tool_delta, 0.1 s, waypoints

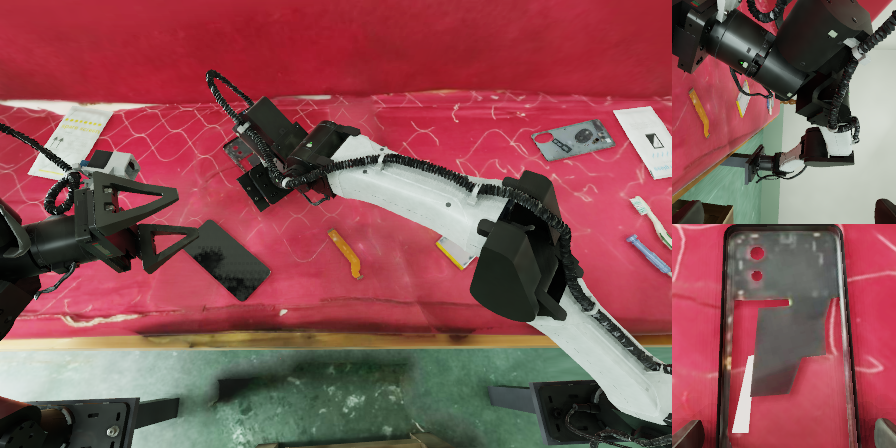R -110 540 343, -36 82 45, 76 -2 65, 93. L -190 373 175, 94 13 33, 12 -99 5, 93. Camera 554, 1 91 41, 100 -1 0

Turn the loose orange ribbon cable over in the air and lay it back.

R510502476500499500501 L500500500500500499501
